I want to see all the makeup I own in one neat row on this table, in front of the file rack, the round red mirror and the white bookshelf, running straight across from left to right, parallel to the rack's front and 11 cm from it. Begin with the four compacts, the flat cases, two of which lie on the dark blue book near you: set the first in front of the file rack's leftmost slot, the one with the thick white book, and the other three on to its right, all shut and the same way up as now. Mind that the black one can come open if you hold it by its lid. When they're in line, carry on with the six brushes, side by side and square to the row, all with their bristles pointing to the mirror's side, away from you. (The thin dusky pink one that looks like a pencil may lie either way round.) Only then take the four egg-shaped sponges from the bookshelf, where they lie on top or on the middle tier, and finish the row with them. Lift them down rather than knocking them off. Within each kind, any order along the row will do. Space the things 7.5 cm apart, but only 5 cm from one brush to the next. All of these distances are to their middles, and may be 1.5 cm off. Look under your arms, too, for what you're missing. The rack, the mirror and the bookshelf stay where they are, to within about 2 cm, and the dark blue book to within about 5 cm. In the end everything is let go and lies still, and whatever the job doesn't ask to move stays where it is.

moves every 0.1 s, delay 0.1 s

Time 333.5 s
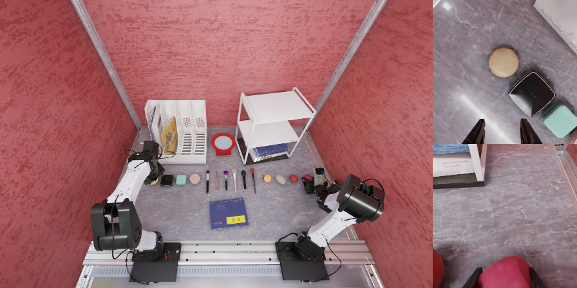C551 R625715366490544589599503510039 L419694355473593525569501572032

hold
hold
hold
hold
R500498501501500500516
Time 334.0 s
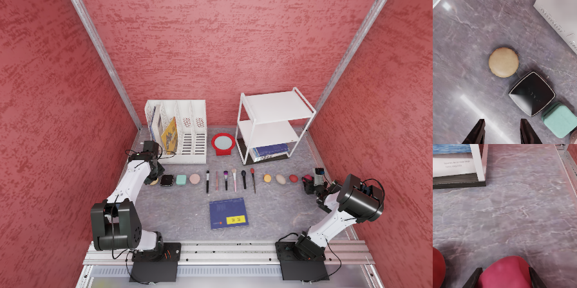C551 R624715366490544589599503510039 L419694355473593525569501572032

R500498501501500500516
R500498501501500500513
hold
R498497496498500502500
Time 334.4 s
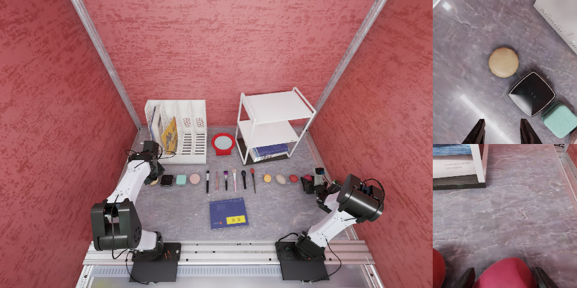C551 R624714366490543590599502510054 L419694355473593525569501572032

R495494492495500504500
R496475486494501505500
R497460480494502506500
R503449473495506504500
